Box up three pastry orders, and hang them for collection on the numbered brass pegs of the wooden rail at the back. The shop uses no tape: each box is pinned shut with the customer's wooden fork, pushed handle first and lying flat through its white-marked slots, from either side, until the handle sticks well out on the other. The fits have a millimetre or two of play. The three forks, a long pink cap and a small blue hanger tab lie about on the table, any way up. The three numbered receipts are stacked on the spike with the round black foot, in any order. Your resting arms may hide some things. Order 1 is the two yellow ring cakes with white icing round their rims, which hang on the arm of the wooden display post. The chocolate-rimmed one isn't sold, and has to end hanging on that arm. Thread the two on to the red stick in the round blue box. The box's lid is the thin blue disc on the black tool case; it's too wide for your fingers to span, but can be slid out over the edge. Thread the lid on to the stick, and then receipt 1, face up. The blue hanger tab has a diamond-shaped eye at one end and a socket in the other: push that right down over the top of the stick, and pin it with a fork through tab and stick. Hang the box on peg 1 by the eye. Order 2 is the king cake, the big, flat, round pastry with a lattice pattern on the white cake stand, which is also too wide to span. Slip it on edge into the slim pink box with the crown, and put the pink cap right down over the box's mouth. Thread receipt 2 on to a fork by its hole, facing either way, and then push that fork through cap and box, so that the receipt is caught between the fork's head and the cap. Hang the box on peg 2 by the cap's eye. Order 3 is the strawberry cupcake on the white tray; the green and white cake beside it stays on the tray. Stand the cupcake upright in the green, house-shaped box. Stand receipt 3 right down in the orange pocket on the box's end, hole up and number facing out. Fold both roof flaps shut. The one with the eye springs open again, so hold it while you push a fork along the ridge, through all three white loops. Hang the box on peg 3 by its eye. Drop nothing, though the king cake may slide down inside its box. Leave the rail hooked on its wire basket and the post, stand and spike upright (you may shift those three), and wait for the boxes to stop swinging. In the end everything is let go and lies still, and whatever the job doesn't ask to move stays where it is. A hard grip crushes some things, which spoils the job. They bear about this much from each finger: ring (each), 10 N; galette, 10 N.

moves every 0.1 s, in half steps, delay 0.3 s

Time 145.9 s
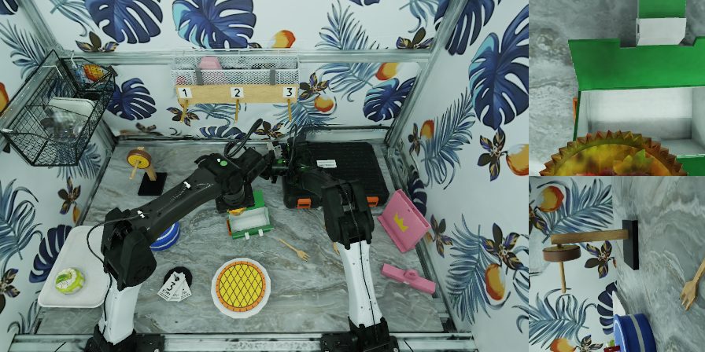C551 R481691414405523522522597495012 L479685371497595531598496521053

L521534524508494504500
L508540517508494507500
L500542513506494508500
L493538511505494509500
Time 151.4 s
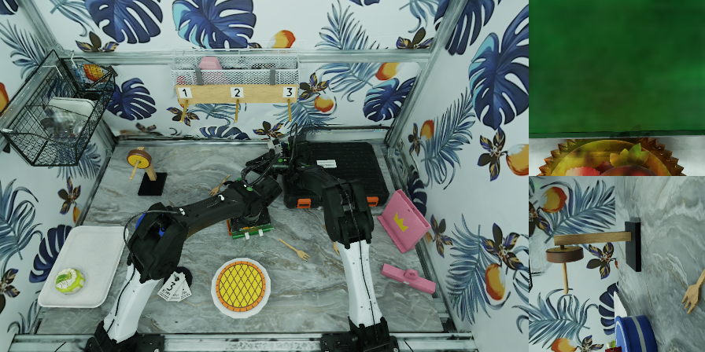C551 R482690415405522522522598495012 L484713373493594532597500523071

L502466499502500499500
L503430498503500495500
L499410493
L498392491502500496500
L495376491
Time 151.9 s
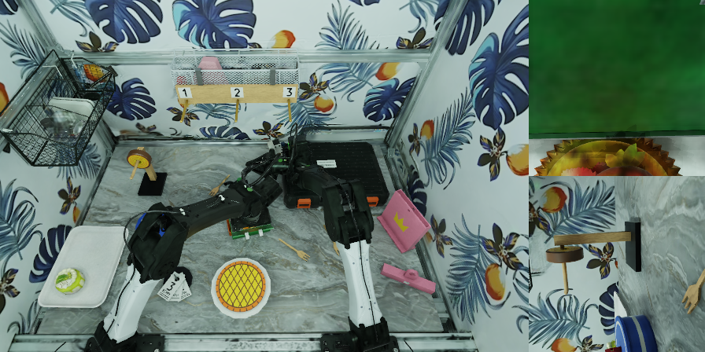C551 R482690415405522522522598495012 L484713373492594532597500523071

L494368489
L487374487500504497500
L479384483499508498500
L463412476490518503500
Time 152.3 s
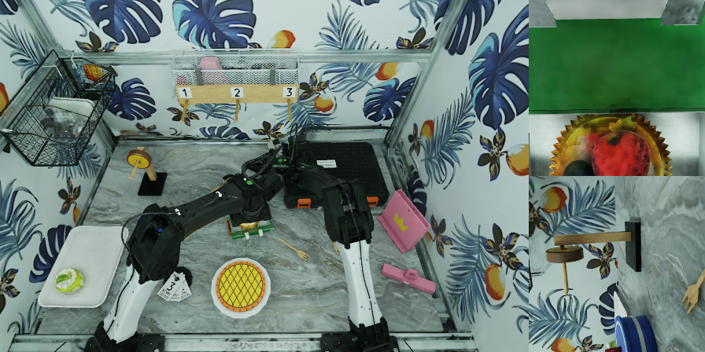C551 R482690415405522522522598495012 L484702373493594532597500523071

L445438469482528509500
L429456459475536510500
L412466457472538510500
L426470461477530506500
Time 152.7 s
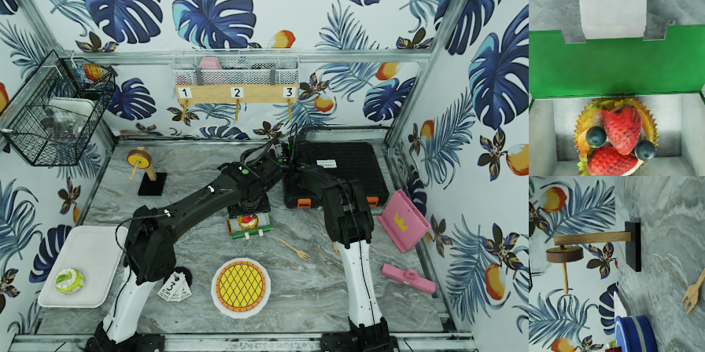C551 R482691415405522522522598495012 L482693370491595530598503517071

L432472459475530504484
L437476456474532503484
L440480453476528501491
L432478449473528498500
